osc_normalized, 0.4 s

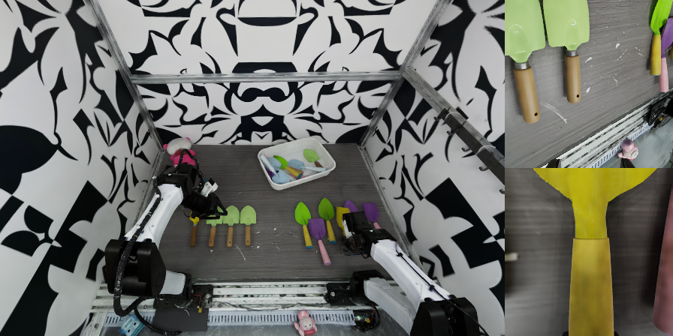R 160 -325 28, 23 -18 -96, 1 -98 19, 23. L 236 177 172, -2 -63 -77, 0 -77 63, 38. Camera -120 64 884, 63 -1 -78, -1 -100 0

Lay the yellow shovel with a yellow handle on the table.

[-0.001, 0.004, 0.011, 0.002, -0.005, 0.008, 0.19, 0.000, 0.000, 0.000, 0.000, 0.000, 0.000, 0.20]
